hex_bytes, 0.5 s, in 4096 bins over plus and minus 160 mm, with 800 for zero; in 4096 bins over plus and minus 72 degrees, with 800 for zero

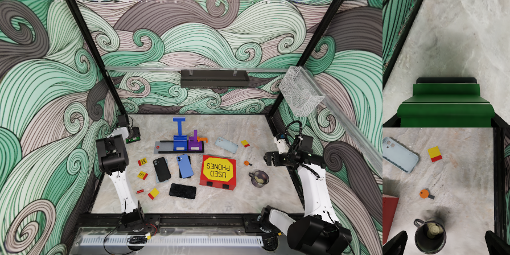R 428 704 384, -2 85 53, 100 -1 6, 93. L -401 853 638, -19 83 53, 94 0 33, 80. Camera 894, 1 77 64, 100 -1 0

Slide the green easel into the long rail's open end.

8008008008008008000007EB9745EE7A985788095E
